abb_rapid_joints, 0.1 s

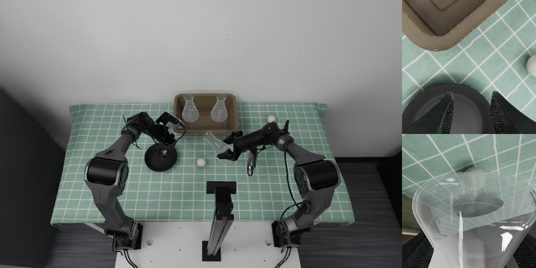R joints 14 97 -56 61 54 86, 298 -68 133, 7 74 -67, -94 28 21, 71. L joints -9 100 -68 -32 50 49, 360 149 113, 19 -39 -90, -66 -73 18, 35. Camera -166 30 1013, 52 -1 -85, -1 -100 0
T_ROB_R: MoveAbsJ [14.5,97.1,-56.3,60.8,54.0,86.3], vmax, fine, tool0;
T_ROB_R: g_MoveTo 71.1;
T_ROB_L: MoveAbsJ [-9.4,100.3,-67.9,-31.5,50.4,49.3], vmax, fine, tool0;
T_ROB_L: g_MoveTo 35.0;

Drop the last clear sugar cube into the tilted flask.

T_ROB_R: g_MoveTo 30.0;
T_ROB_L: MoveAbsJ [-5.1,101.3,-63.2,-27.7,48.6,72.0], vmax, fine, tool0;
T_ROB_L: g_MoveTo 36.5;
